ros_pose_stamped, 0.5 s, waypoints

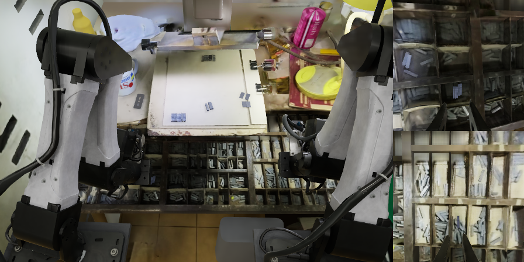R 281 -250 -160, 45 6 -89, 5 -100 -4, 13. L 249 158 -171, 43 -19 -88, -6 -98 19, 25. Camera -88 -20 556, 55 4 -83, 4 -100 -2
right_pose: {position: {x: 0.2812, y: -0.2504, z: -0.1603}, orientation: {x: -0.972, y: -0.021, z: -0.231, w: 0.027}}
right_gripper: {position: 0.0131}
left_pose: {position: {x: 0.2490, y: 0.1582, z: -0.1711}, orientation: {x: 0.970, y: -0.007, z: 0.221, w: 0.098}}
left_gripper: {position: 0.0251}

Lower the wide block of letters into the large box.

right_pose: {position: {x: 0.2810, y: -0.2504, z: -0.1605}, orientation: {x: -0.972, y: -0.020, z: -0.231, w: 0.027}}
right_gripper: {position: 0.0119}
left_pose: {position: {x: 0.2498, y: 0.1565, z: -0.1681}, orientation: {x: 0.969, y: -0.011, z: 0.221, w: 0.106}}
left_gripper: {position: 0.0237}
